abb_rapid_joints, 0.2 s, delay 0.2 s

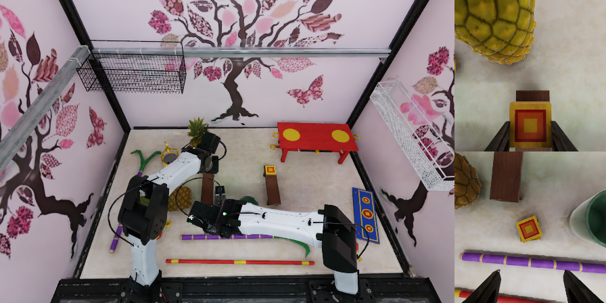R joints 71 114 95 -57 24 63, 201 81 115, 45 7 -89, 10 -99 -3, 68. L joints -24 111 86 -37 -12 -21, 445 140 93, 50 -1 -87, -1 -100 0, 42. Camera -118 65 880, 63 -1 -77, -1 -100 0
T_ROB_R: MoveAbsJ [70.7,113.7,94.7,-57.1,23.6,63.5], vmax, fine, tool0;
T_ROB_R: g_MoveTo 67.8;
T_ROB_L: MoveAbsJ [-23.9,111.4,85.8,-36.6,-11.6,-21.3], vmax, fine, tool0;
T_ROB_L: g_MoveTo 41.6;

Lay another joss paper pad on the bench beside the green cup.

T_ROB_R: MoveAbsJ [71.6,119.4,92.2,-49.9,27.9,64.4], vmax, fine, tool0;
T_ROB_R: g_MoveTo 67.7;
T_ROB_L: g_MoveTo 37.0;
